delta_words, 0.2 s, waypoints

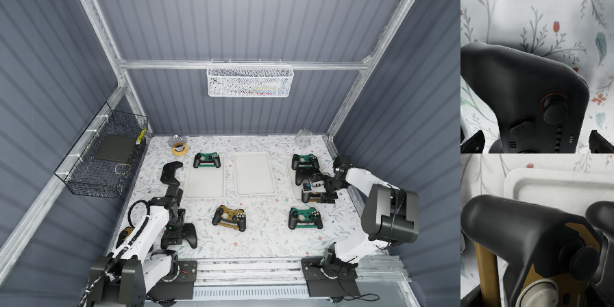R 414 808 430, -19 96 19, -1 -20 98, 84. L -216 813 254, 0 100 0, -5 0 100, 91. Camera 867, 0 77 64, 100 0 0

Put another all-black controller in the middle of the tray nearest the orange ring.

R right 2 down 20 away 12 tipaway 1 close 40 L right 1 down 20 away 7 tipaway 1 open 1
